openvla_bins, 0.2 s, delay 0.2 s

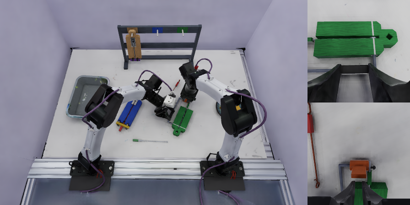R 172 -19 1036, 9 18 98, 90 41 -15, 14. L 91 60 1015, 81 55 21, -43 79 -44, 48. Camera 966, -1 -46 -89

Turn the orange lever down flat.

128 128 128 128 128 128 41 128 128 128 128 128 128 13
